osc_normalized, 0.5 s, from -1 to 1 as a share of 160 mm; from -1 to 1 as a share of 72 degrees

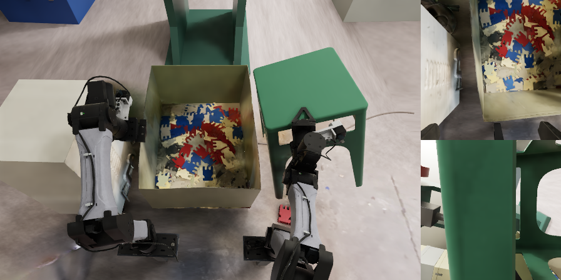R 361 -296 608, 98 -18 2, -3 -30 -95, 25. L 279 261 597, 45 -1 -89, 0 -100 0, 92. Camera -154 -24 1232, 54 4 -84, 4 -100 -2

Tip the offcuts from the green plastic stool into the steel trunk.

[0.141, -0.178, 0.141, 0.022, -0.117, 0.011, 1.00, 0.000, 0.000, 0.000, 0.000, 0.000, 0.000, -1.00]
